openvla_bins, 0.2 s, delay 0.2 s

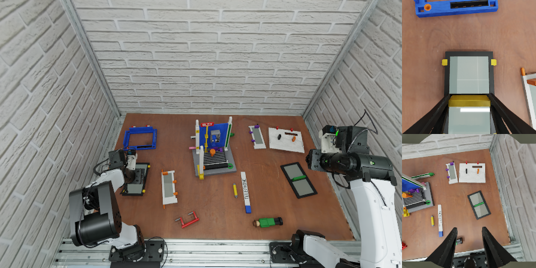R 406 92 704, 7 8 99, 99 13 -8, 42. L -309 199 937, 1 20 98, 100 0 -1, 64. Camera 897, 1 -62 -78

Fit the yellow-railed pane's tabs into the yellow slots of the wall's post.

128 128 128 128 128 128 124 129 133 131 125 128 128 145
